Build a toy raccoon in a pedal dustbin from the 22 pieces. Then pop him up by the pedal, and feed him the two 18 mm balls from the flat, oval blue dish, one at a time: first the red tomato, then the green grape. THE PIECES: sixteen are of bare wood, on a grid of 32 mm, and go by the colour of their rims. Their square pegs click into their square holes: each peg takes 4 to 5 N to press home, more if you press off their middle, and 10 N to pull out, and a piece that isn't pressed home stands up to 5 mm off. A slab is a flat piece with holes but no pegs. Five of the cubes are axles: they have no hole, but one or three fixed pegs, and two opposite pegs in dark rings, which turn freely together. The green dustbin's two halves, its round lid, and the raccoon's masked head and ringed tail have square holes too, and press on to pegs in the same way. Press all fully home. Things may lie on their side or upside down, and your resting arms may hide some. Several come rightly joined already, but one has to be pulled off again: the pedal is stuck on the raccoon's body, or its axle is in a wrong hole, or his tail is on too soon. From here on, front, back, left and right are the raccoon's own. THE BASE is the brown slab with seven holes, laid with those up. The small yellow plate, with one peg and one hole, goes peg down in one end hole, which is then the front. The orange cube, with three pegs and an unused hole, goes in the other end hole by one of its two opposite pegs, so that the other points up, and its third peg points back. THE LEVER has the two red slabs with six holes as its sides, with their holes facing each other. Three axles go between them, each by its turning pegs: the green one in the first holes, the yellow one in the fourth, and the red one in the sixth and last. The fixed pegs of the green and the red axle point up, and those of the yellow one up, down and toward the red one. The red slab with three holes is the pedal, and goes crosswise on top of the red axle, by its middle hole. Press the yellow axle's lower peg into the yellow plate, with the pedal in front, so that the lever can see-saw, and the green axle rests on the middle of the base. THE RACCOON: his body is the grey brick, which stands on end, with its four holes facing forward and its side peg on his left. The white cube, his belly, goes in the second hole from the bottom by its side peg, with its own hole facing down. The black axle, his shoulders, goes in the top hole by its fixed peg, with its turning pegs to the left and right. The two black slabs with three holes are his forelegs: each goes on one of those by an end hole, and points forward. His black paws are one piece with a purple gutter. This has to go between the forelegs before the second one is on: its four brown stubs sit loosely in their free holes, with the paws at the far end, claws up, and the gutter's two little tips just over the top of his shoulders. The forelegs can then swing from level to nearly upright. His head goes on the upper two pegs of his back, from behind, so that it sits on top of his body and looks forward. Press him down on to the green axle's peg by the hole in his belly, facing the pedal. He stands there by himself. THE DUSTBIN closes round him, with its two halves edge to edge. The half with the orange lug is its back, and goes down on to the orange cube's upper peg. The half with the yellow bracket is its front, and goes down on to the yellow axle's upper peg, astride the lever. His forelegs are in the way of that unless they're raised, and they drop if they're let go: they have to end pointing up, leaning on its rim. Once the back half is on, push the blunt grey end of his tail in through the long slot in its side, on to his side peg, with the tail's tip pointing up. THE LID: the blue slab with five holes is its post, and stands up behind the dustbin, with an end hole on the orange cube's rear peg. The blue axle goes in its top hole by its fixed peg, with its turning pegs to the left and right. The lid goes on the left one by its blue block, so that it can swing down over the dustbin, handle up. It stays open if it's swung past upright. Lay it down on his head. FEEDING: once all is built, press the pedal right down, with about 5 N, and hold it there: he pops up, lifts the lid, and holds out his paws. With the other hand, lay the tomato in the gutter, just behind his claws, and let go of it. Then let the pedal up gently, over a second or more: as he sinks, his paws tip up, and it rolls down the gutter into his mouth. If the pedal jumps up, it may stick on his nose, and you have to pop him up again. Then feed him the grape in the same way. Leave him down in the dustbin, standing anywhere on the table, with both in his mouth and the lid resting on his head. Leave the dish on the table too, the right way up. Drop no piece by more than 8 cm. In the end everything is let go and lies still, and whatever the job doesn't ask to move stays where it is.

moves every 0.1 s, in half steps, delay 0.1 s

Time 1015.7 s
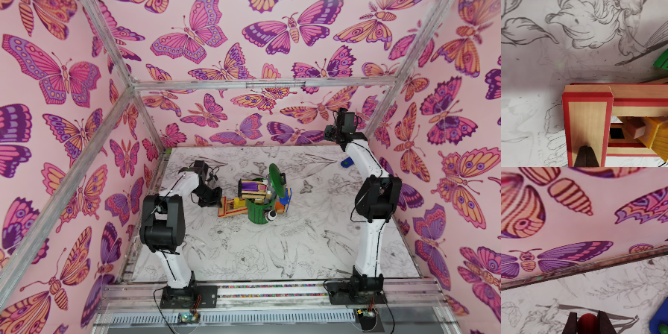C552 R593673445510557582598509481017 L464711366542591498591458501000

R436434496517498507500 L496518493
R449446497514500506500 L498518492
R447444491513498509500 L498518492
R447442491515500508500 L496518493
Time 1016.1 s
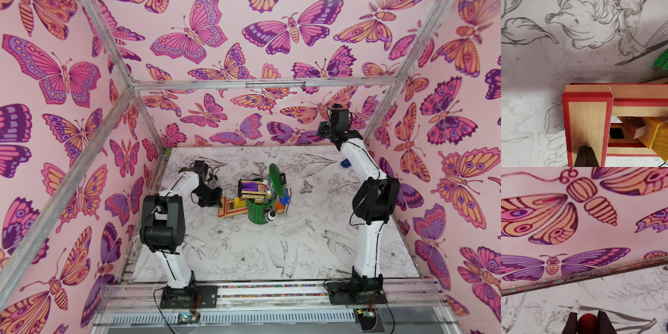C552 R584666444507553585598512485017 L464711366542591498591458501000

R438438490516498510500 L496518493
R450450492512498507500 L498518492
R447446489513498509500 L498518492
R448442487516498510500 L496518493
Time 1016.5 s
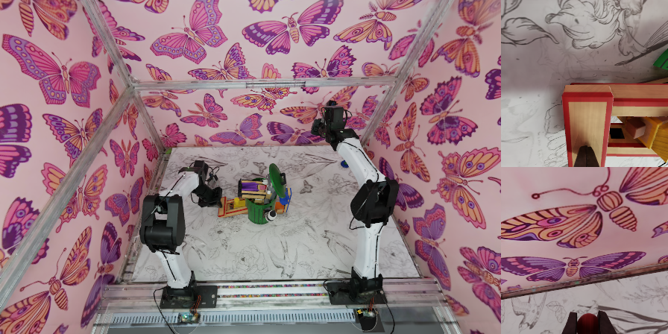C552 R575660442503549587598515488017 L464711366542591498591458501000

R440434483516498512500 L496518493
R452444487513498509500 L496518493
R449444484514498510500 L498518492
R449446482514498510500 L498518492
